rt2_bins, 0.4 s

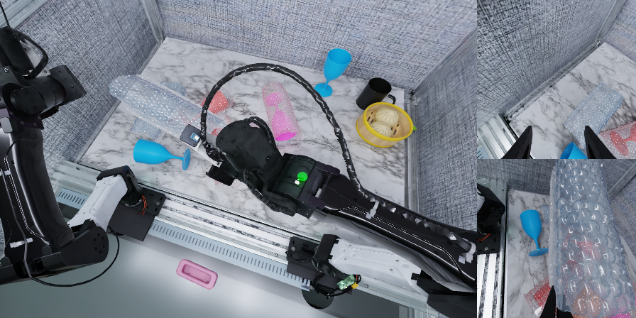R 120 58 266, 37 76 -54, 92 -21 34, 1. L 148 428 318, 60 54 -59, 71 -69 9, 50. Camera -91 -80 710, 41 13 -90, 30 -95 0

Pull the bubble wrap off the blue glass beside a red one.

0 141 91 136 131 128 73 255 128 119 97 84 150 153 92
